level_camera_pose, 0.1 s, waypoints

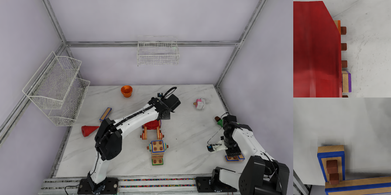R 474 800 287, 38 92 -8, 0 9 100, 55. L 80 711 473, 0 85 53, 100 -1 1, 28. Camera 878, 0 76 65, 100 0 0
R618700322538592492500509600055 L520678368500585553600499501028

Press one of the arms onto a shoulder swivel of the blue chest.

R618701318537592486498516599055 L520682368499587550600500501028
